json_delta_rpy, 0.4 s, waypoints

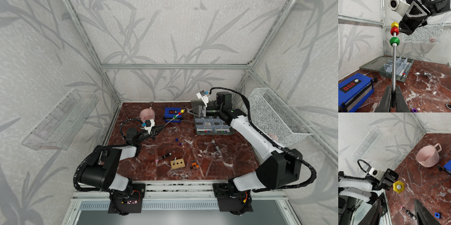R 358 -61 317, 18 96 -23, 65 -29 -71, 44. L 316 98 217, 39 -92 10, -92 -39 0, 6. Camera -45 55 798, 63 1 -77, 0 -100 -1

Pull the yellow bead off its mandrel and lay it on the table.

{"right": {"position": {"x": 5.0, "y": 18.5, "z": -7.0}, "rotation": {"roll": 0.5, "pitch": 0.5, "yaw": 0.0}, "grip": 0.47}, "left": {"position": {"x": 0.1, "y": 0.0, "z": -0.5}, "rotation": {"roll": 0.0, "pitch": 0.2, "yaw": 0.0}, "grip": 0.00}}
